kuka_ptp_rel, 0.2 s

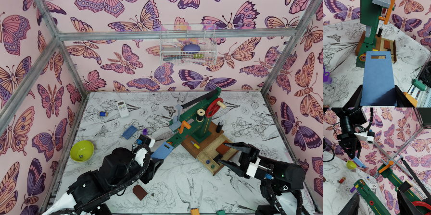R joints 4 44 11 65 -69 -14, 171 -132 298, 24 95 19, 66 -31 68, 54. L joints -49 38 41 -31 1 -13, 175 98 255, 57 -68 -45, -67 -71 22, 44. Camera -108 70 880, 64 1 -77, 0 -100 -2

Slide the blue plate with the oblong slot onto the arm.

R: PTP_REL {A1 5.41, A2 2.97, A3 0.82, A4 -1.70, A5 0.46, A6 2.36}
R: GRIP(53.6)
L: PTP_REL {A1 5.04, A2 -4.05, A3 -4.93, A4 0.76, A5 2.16, A6 6.49}
L: GRIP(31.8)
